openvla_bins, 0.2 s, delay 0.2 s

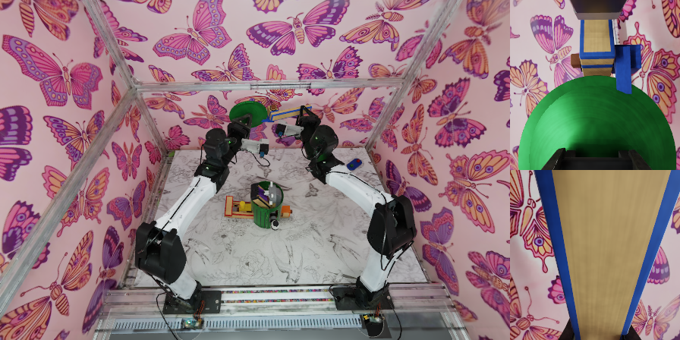R 173 -215 782, -15 -89 44, 9 -45 -89, 31. L -22 -168 736, 47 -75 45, -11 46 88, 48. Camera 888, -1 -62 -78

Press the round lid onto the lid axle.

129 128 126 129 127 132 0 128 129 129 127 127 127 190
